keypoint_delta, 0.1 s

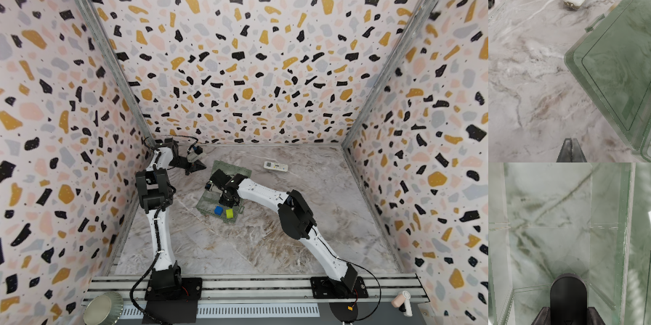R -80 844 498, -18 92 34, 34 -27 90, 28. L -203 778 640, 80 57 20, 27 -3 -96, 0. Camera 868, 0 76 65, 100 0 0

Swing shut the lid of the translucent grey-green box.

R499501501488501492497493515 L501496499500499500500499500
